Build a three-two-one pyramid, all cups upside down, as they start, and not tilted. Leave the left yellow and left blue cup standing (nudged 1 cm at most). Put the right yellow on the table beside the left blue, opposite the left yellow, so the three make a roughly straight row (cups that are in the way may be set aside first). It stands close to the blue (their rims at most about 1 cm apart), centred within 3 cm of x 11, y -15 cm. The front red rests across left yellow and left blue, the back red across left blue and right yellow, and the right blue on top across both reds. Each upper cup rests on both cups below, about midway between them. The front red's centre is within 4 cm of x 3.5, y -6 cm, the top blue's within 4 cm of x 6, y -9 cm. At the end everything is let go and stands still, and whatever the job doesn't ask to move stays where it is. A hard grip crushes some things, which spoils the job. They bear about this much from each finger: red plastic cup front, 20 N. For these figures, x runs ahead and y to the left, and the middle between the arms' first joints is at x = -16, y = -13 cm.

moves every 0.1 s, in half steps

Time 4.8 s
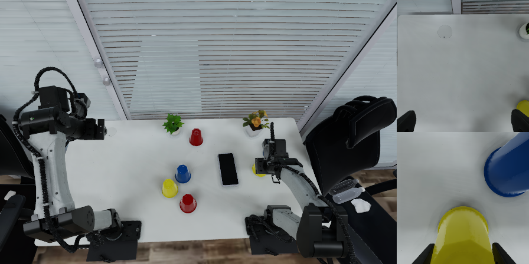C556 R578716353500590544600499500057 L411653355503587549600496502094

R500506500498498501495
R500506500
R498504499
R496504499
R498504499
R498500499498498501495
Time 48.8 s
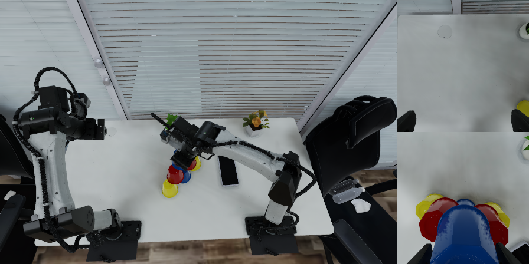C556 R487679343465591520549500587065 L411653355503587549600496502094

R532404482
R564410466
R594426448
R606446441499500498511
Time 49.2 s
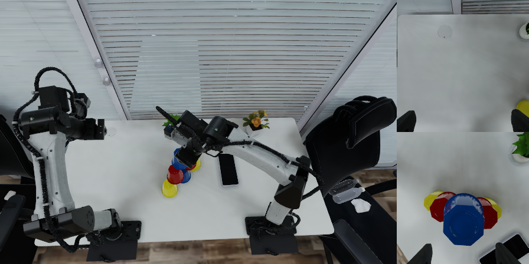C556 R491668341462590522550500587065 L411653355503587549600496502094

R604464442497500497511
R579484456497500495506
R557496467496500493500
R537498479495500495500
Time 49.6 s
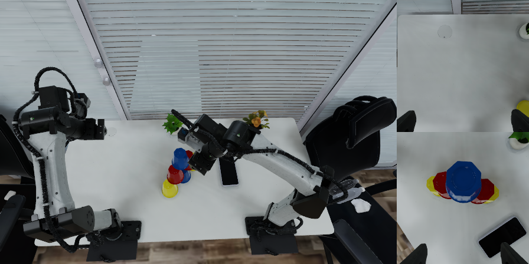C556 R503664334462590522550500587075 L411653355503587549600496502094

R527498487
R522496488
R522494488
R522492490
R522492490
R522492490
R522492490
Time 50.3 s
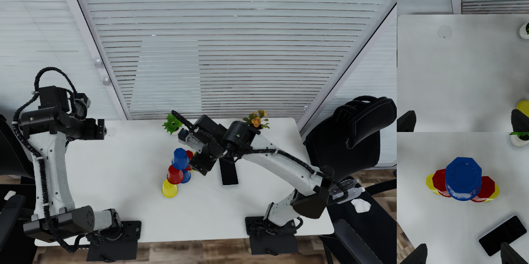C556 R504664334463590522550500587075 L411653355503587549600496502094

R522492490
R518492488
R511496491
R505500495
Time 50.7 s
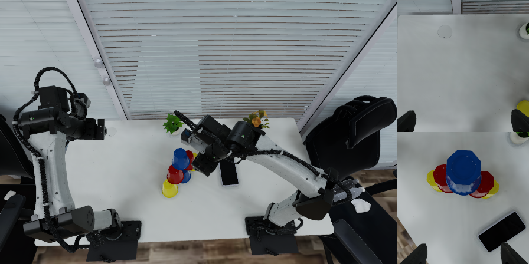C556 R506663333463590522550500587075 L411653355503587549600496502094

hold
hold
hold
hold
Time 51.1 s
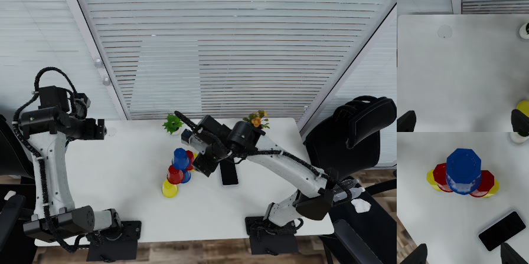C556 R506663333463590521550500587075 L411653355503587549600496502094

hold
hold
hold
hold
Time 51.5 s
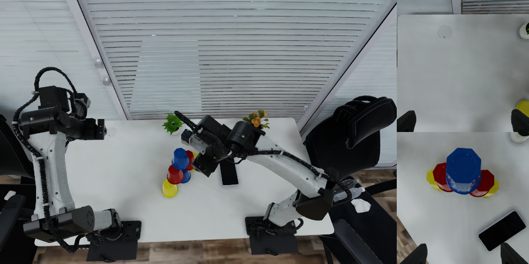C556 R506663333463591521550500587075 L411653355503587549600496502094

hold
hold
hold
hold
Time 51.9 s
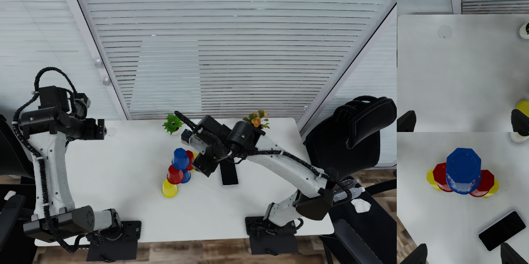C556 R506663333463591521550500587075 L411653355503587549600496502094

done
